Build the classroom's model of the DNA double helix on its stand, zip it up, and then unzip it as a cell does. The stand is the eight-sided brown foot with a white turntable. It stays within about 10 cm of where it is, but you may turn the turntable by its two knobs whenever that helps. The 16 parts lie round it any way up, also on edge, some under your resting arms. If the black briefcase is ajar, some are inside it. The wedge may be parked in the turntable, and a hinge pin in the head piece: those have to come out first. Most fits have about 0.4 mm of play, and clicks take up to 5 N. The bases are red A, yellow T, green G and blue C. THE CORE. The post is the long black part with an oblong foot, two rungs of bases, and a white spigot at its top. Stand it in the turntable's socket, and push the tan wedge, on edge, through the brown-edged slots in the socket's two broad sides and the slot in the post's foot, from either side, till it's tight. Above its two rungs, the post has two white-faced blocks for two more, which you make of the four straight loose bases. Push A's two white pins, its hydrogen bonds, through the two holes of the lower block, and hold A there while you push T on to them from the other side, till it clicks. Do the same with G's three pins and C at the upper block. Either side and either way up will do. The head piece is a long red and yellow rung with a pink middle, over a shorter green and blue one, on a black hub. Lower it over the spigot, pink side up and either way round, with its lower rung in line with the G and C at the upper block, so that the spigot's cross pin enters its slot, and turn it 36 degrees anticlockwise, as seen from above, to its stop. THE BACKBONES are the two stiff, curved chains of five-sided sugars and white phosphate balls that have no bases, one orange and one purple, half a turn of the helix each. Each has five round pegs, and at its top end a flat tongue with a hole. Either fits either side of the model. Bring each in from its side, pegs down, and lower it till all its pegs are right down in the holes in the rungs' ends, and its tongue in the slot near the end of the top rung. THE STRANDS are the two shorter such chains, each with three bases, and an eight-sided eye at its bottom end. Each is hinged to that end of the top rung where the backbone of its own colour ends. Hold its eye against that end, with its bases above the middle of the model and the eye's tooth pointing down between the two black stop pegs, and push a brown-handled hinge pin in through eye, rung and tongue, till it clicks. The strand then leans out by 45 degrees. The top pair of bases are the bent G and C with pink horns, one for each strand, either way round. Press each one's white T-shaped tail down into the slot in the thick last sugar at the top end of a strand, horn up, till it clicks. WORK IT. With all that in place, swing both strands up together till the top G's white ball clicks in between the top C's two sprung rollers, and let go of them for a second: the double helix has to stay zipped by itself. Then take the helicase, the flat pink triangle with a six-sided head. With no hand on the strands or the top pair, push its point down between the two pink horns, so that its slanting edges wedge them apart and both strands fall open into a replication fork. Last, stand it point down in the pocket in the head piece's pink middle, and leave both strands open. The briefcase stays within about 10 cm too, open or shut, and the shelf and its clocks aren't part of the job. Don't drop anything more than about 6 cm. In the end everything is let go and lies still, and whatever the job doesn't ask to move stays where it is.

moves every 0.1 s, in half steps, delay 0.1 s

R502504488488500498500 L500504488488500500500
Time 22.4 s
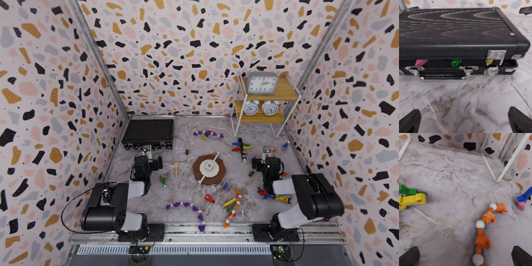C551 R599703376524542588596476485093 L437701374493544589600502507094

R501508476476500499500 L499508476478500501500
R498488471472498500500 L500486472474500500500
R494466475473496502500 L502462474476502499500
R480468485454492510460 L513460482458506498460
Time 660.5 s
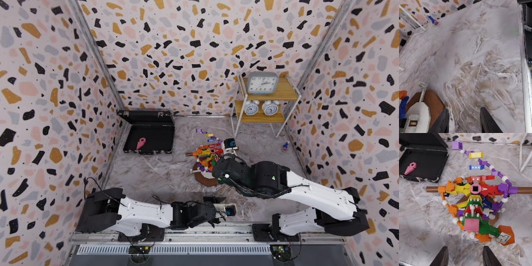C551 R524641329476567571597511523034 L534688306575550543518548414034

L430558508481506572500
L411564554483480562500
L415554571491476547500
L433530559497484532500
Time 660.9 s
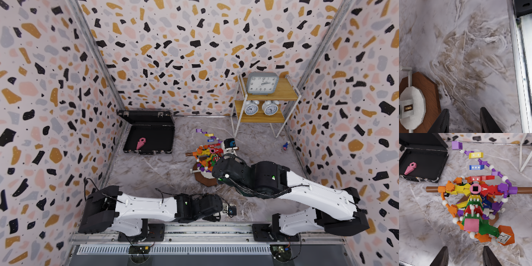C551 R524641329476567571597511523034 L524696311551577538501544410034

L448510549501492522500
L453504548501494518500
L449502547499492518500
L445502543497492518500
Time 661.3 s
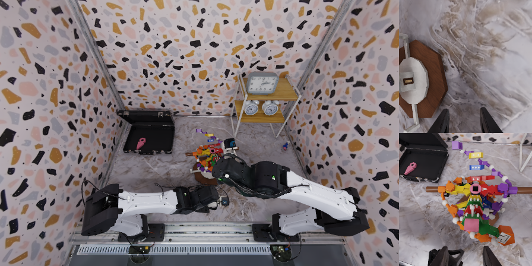C551 R524641329476567571597511523034 L515700319539583541501544410034

L452498536498494514500
L463492529499494510500
L471490522499496506500
L473490520499496506500
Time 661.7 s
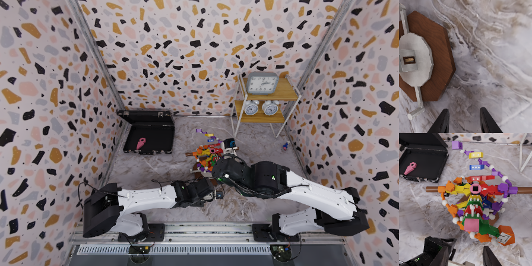C551 R524641330476567571597511523034 L507702324529586542501543410034

L471490518499496506500
L471490516497496506500
L470490514497496506500
L470490514497496506500
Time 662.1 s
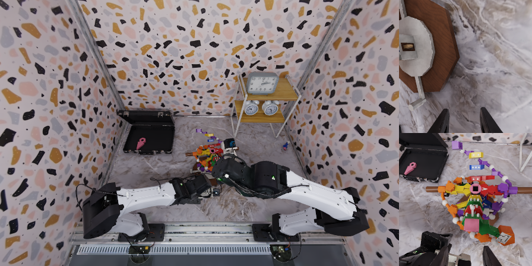C551 R524641330476567571597511523034 L503703326524588542501543410034

L470490514497498506500
L470492514497498506500
L468494512497498506500
L468494510497498508500
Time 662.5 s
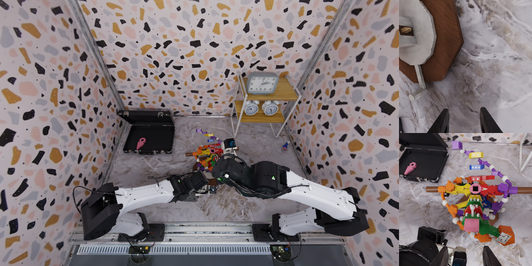C551 R524641330476567571597511523034 L498704329519589541501542409034

L467496507495496507500
L463498505493496507500
L463496505493496507500
L463496505493496507500
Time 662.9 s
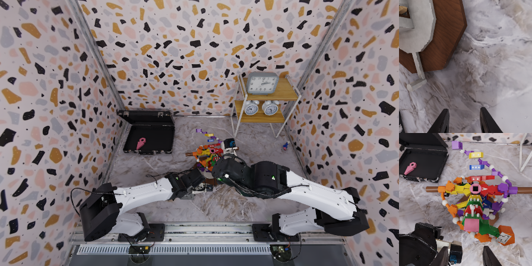C551 R524641330476567571597511523034 L492704331513591539502539408034

L463496503493496507500
L463498503495496507500
L463496503493498507500
L464498501493496505500
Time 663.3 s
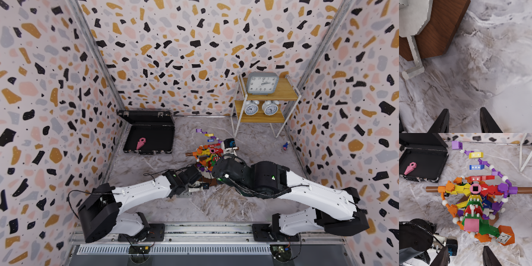C551 R524641330476567571597511523034 L488705332509592538502537407034

L474498498493498503500
L485496494
L491496493
L493496495
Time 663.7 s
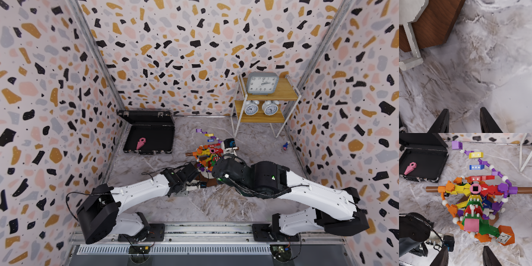C551 R524641330476567571597511523034 L485705333506593536502536407034

L495496495
L495496495
L495496495
L496498497
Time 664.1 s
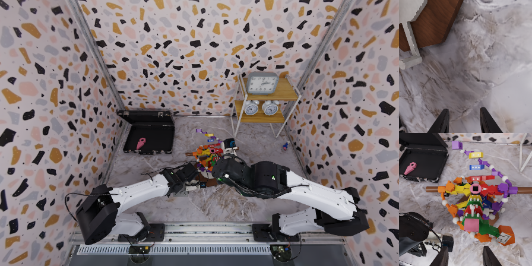C551 R524641330476567571597511523034 L484705332507593535502535406034

hold
hold
hold
hold
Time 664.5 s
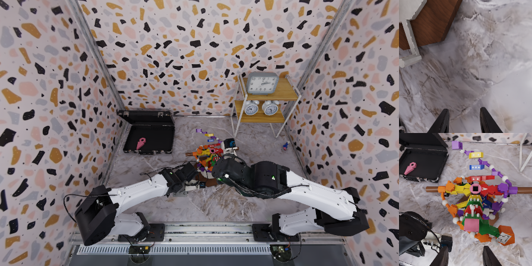C551 R524641330476567571597511523034 L484704332507594535503535406034

L490500501498496500500
L480500501494494499500
L471498504492492501500
L469496504492492501500
L471496502492492501500
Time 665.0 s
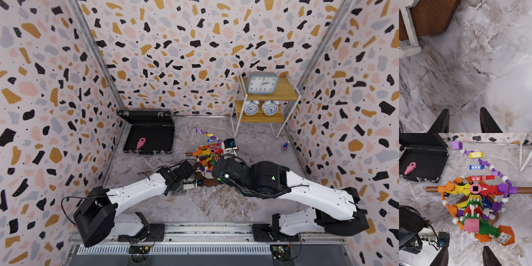C551 R524641330476567571597511523034 L480705333505594532507532406034

L473494502492494499500
L475492504492494497500
L475492504492492497500
L479490505493492493500
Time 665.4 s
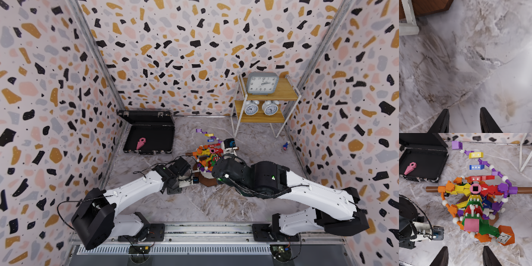C551 R524641330476567571597511523034 L474705334503596528513527405034

L483486504493490491500
L485482506496490487500
L485480506496490487500
L485480506496490487500
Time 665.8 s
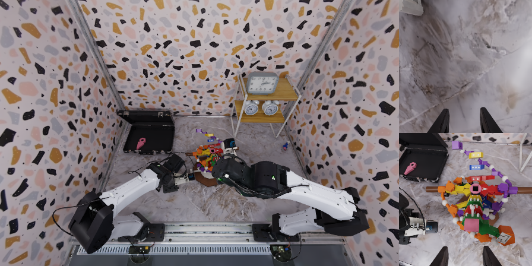C551 R524641330476567571597511523034 L470704334505597525520524405034

L487480506494490487500
L487478508496490487500
L488476510496488487500
R499508496500512500500 L490474511500490488500
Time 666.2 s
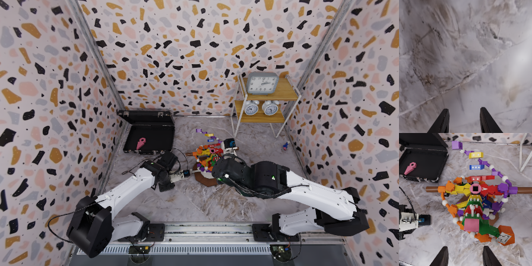C551 R524641330476567571597511523034 L465702335508597522530519406034

R495514493500522498500 L492474511500490488500
R483518490500526498500 L493476509500492488500
R477518489502524498500 L495476509500492488500
R474518496504524499500 L495476509502492488500
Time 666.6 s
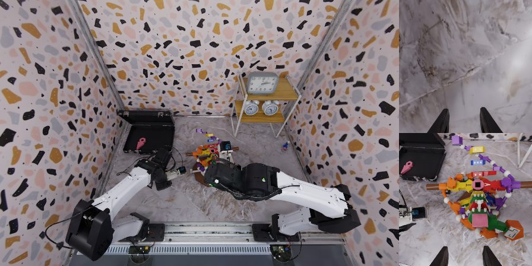C551 R519644327482568571598509516034 L462701336511597521537516408034

R471518506506522501500 L495474509502492488500
R468520514506524499500 L499474504498494484500
R467522515506522499500 L504474501497496481500
R465528519508522499500 L495450507500480462500
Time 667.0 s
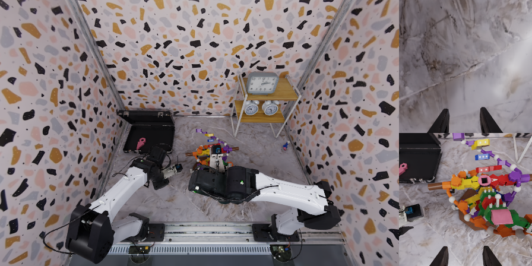C551 R512648328489567573599508508034 L460699336515597520543512411034

R464534523508522497500 L481424518506464444500
R464538527510526497500 L475392535519454436500
R463538531510526499500 L482378544530456434500
R456560540512532498500 L480374540535462440500
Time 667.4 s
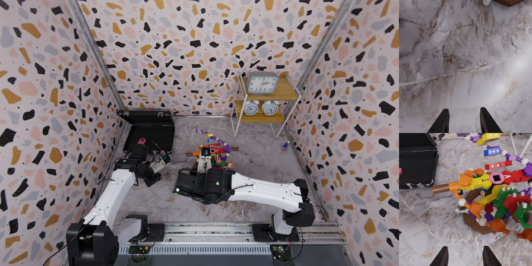C551 R503655330496566575600507499034 L452687340532588534566505425034

R444582549517538496500 L473376534536464445500
R440606554519538495500 L468380526537470457500
R447622557520538491500 L467384519537474465500
R464624555520534491500 L490406525528492476500
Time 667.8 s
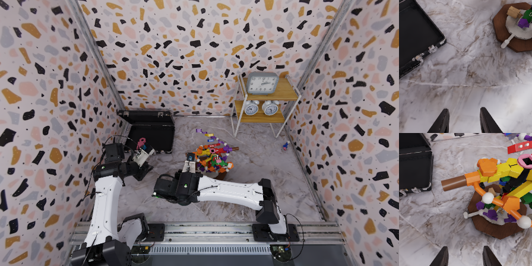C551 R492670335508562578599505486034 L445673344538574555581502441034

R468618554521532493500 L510428530518508484500
R488594543519524493500 L520454527510512489500
R499572534515518492500 L518472517505510493500
R508552527513514494500 L515484508503508494500
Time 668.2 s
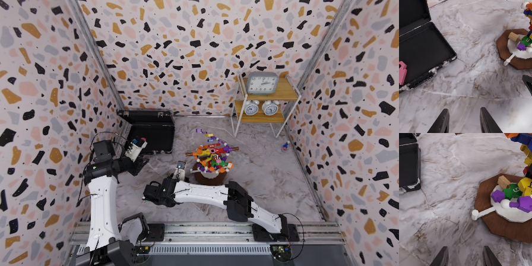C551 R484693341521556580596501473034 L443664347541567562583501444034

R502542529512514498500 L513482506505506497500
R506544529512512498500 L513480508507506497500
R514550530511510494500 L511480508507506497500
R522550529510510489500 L509482507507504497500
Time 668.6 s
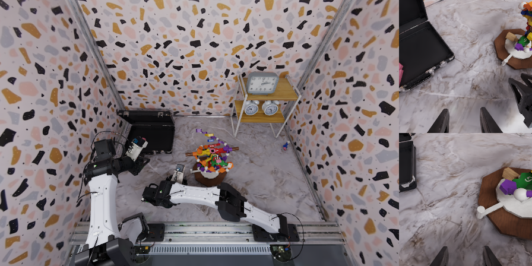C551 R482698343523554581595504470034 L444663347543567561582500443034

R524550528508508489500 L505490507
R544542529506508487500 L503496505
R563528527504506486500 L499498504
R553510524503504490500 L497498504
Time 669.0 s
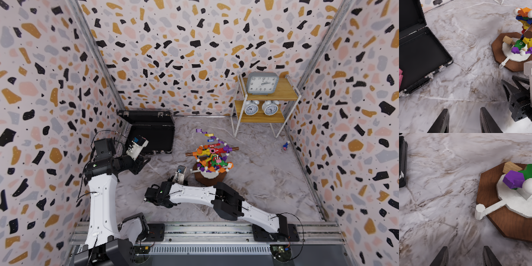C551 R485707345528552581595500467034 L445662347545565562581501441034

R529478520506504501500 L497500504
R506458517507502507500
R506462511508500503500
R511468510506502501500
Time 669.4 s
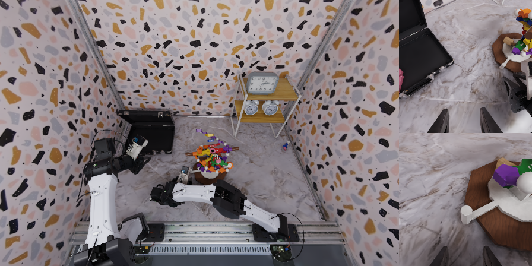C551 R489710347530552580594499466034 L445661348545564562581501441034

R513470510
R513474508
R513482506
R514494504
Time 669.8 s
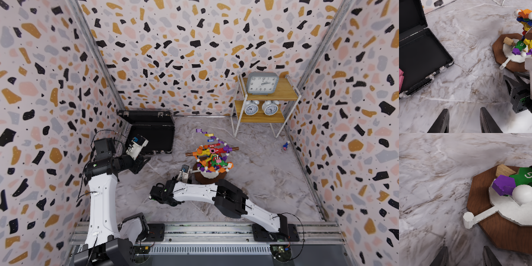C551 R489706348529551581594501466034 L445661348544564562581501441034

R510504501
R506506499
hold
hold
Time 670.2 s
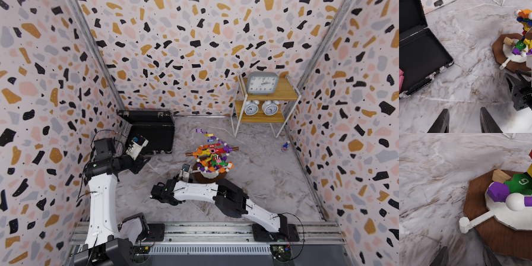C551 R491705348530550581594499466034 L445661348544564562581501441034

hold
hold
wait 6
R498512516500498502500
R496518530
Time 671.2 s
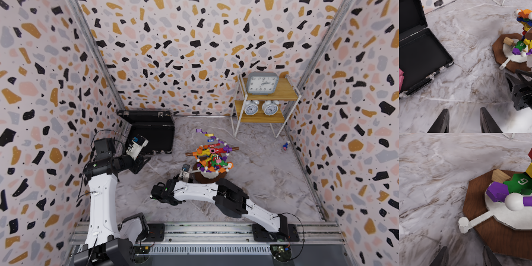C551 R491706348530550581594500465034 L445661348544564562581501441034

R495520538501498504500
R499516538
R502516529500500502500
R501510520
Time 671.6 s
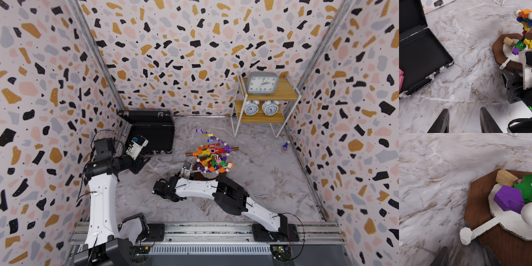C551 R492709353531550581593500464034 L445661348544564562581501441034

R497502518
R500504516
R502504516500500502500
R504502517
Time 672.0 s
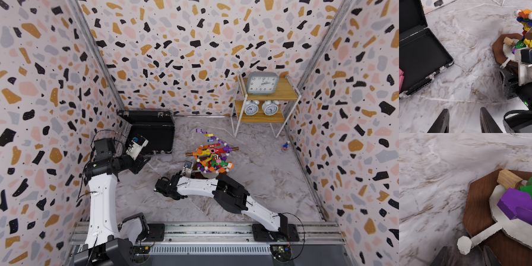C551 R493711356531550581593499464034 L445661348544564562581501441034

R500498514
R499498510
R495494505
R493490503
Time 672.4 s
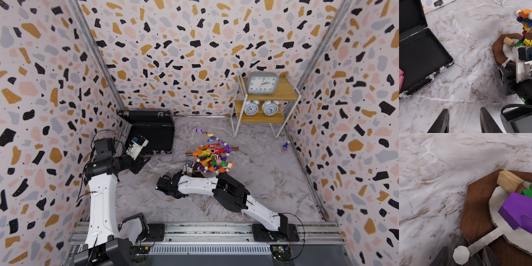C551 R494712357532550580593499463034 L445661348544564562581501441034

R493490503
R493490503
R495490503
R498492502
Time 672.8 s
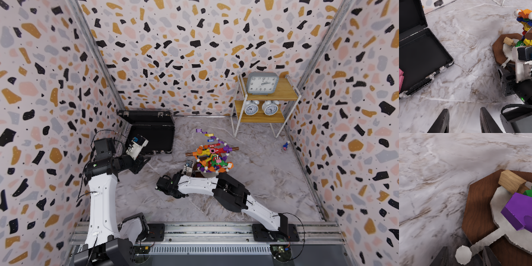C551 R494711357531550581593500464034 L445661348544564562581501441034

R498496502
hold
hold
hold
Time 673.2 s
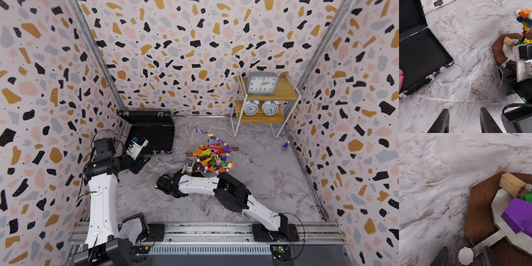C551 R493710358531550581593501464034 L445661348545564562581501441034

R500502500500502500495
R500502500500502500495
R500502500500500500494
R500504500500500500494
R500504500500500498494
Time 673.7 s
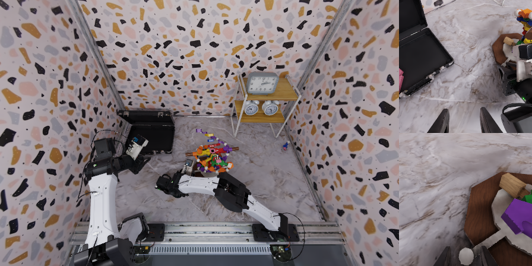C551 R493710358531550581593501464027 L445662348544564562581501441034

R500504500500502500494
R500504500500500498494
R500504498500500498494
R502508498498500498494
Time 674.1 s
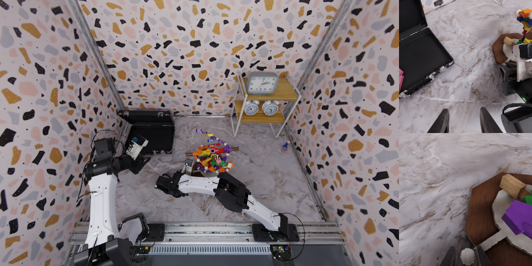C551 R493710358530550581593501464019 L445662348544565562581501441034

R502508498498500498494
R500508500500500500494
R498508500500500500495
R500508500500500500495
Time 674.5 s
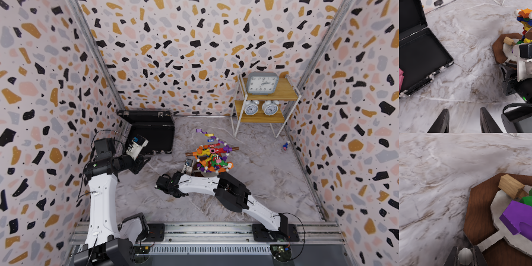C551 R493710358531550581593500464014 L445662348544565562581501441034

R500508500500500500495
R471502494503478508507
R443498488508454517500
R451494473506442517500
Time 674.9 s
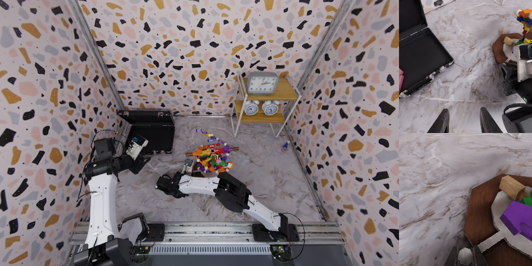C551 R493710357526548584596500471014 L445662348544565562581501441034

R457490463502438516500
R464488458500438516500
R468486455498436514500
R474484454498434512500
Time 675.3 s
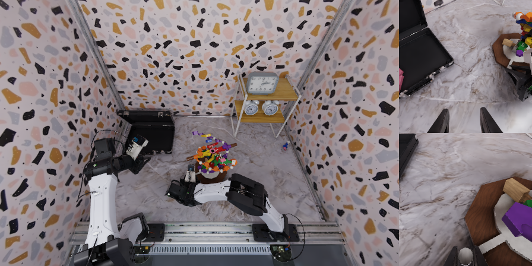C551 R495710351502547588600500497014 L445662348544565562581501441034

R479484452499434510500
R483482451499432510500
R487482450499432508500
R491482450499430506500
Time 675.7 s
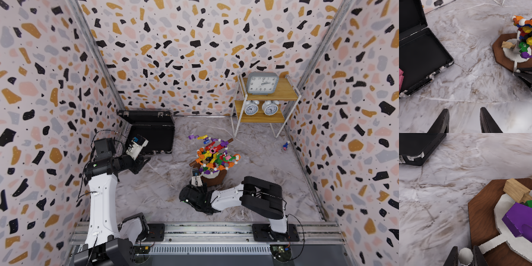C551 R498710345481547586598500521014 L445662348544565562581501441034

R495482449499430506500
R499482449499428504500
R503484448501426504500
R505484448501426504500
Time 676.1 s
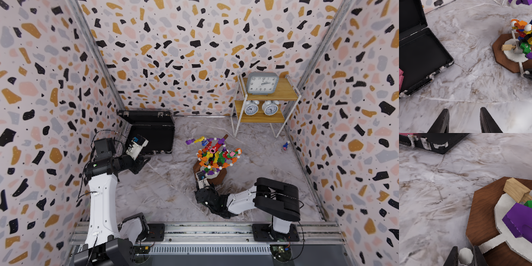C551 R504710339456548576586500550014 L445662348544565562581501441034

R509486449502424502500
R514490447502422500500
R518492446504422501500
R525498451502426498500
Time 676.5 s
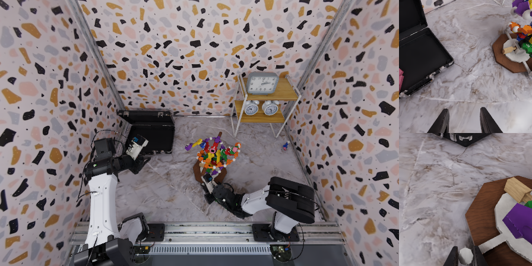C551 R510710336437549560569500573014 L445662348544565562581501441034

R533504454501428496500
R539506465501436496500
R546508474499442496500
R550504489500448498500
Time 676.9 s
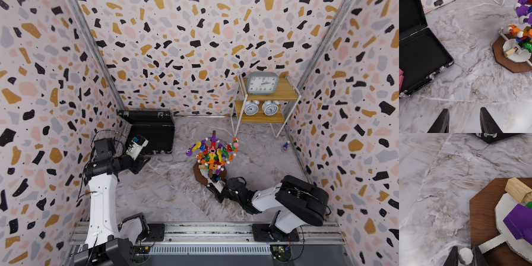C551 R516710334424549543550500587014 L445662348544565562581501441034

R552502502500456498500
R538502501500470498500
R522502499500486498500
R512502500
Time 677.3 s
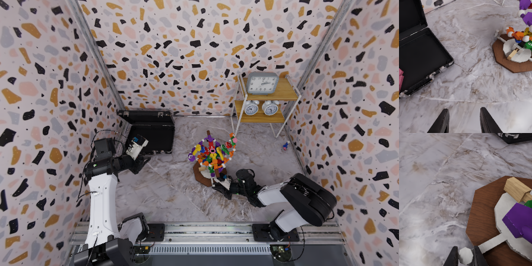C551 R522710334416549526530501595014 L445662348544565562581501441034

R510502501
R508502501
R508502501
R508502501
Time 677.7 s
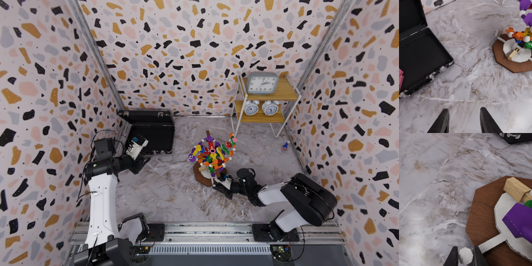C551 R523710334416549525529500596014 L445662348544565562581501441034

R506500501
R504502501
hold
hold
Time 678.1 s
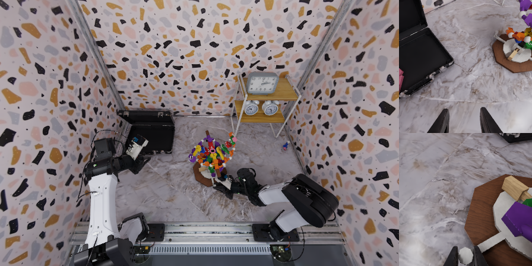C551 R523710334417549525529500596014 L445662348544565562581501441034

hold
R502500500500500500516
R502500500500500500516
R496496497502498502510
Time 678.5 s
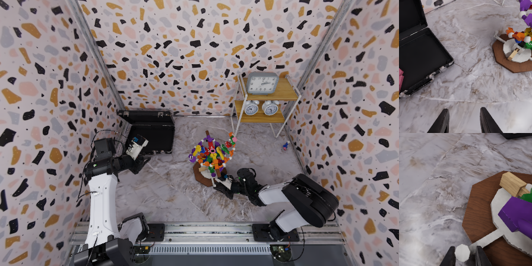C551 R525711335419552527531501595024 L445662348544565562581501441034

R489488492503494507500
R487486492505492507500
R488486496505494507500
R493482495505494507500
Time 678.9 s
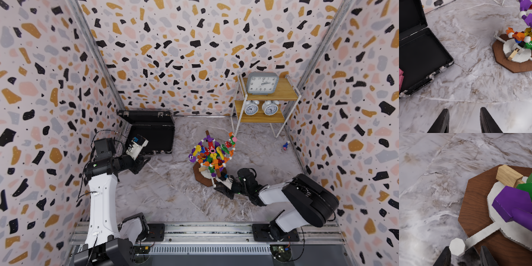C551 R526712335419552528533501594029 L445662348544565562581501441034

R499482494505496507500
R509482493505500507500
R515478494507502507500
R519476495509504507500
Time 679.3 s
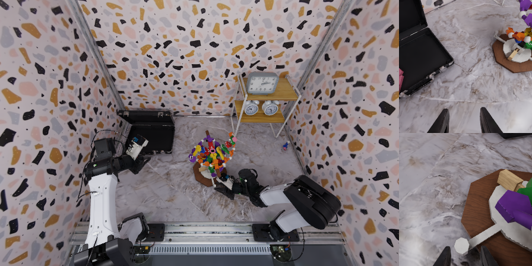C551 R526710334418550528532500595029 L445662348544565562581501441034

R523474497509506507500
R534482491507508505500
R540490486504508503500
R550498501497514495500
